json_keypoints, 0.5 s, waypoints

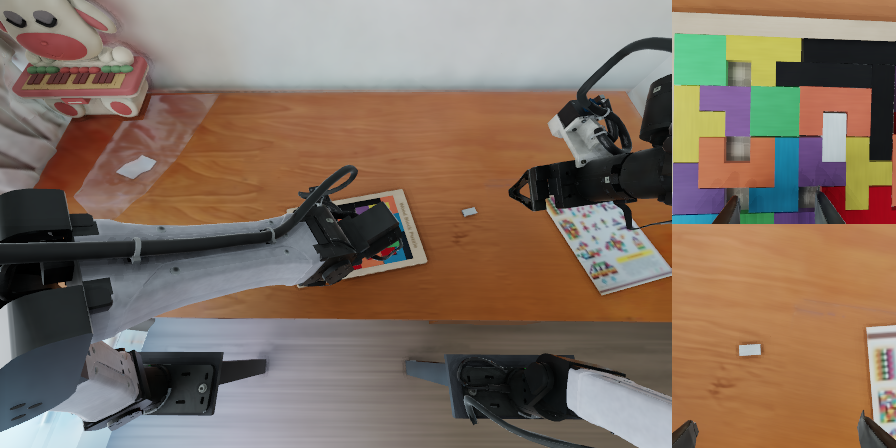R 310 -343 151, 44 9 -89, 19 -98 -1, 92. L 247 18 25, 42 6 -90, 22 -98 4, 40. Camera 53 -1 558, 42 1 -91, 1 -100 0
{"right": {"points": [256.8, -354.5, 258.1, 299.6, -288.4, 151.7, 320.6, -398.0, 150.6]}, "left": {"points": [195.9, 11.1, 133.2, 253.3, -11.5, 25.9, 240.2, 47.3, 23.4]}}

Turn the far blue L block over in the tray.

{"right": {"points": [256.7, -354.5, 258.0, 299.5, -288.4, 151.7, 320.4, -397.8, 150.5]}, "left": {"points": [196.5, 9.7, 126.8, 252.5, -9.9, 18.4, 240.2, 47.8, 17.7]}}
